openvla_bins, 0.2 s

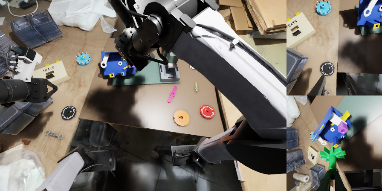R -51 -129 407, -37 -6 93, 63 71 30, 8. L -324 -26 415, 4 -12 99, 100 9 -3, 35. Camera 599, 1 -41 -91

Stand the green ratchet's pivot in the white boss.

119 126 142 129 126 127 0 128 128 128 128 128 128 97
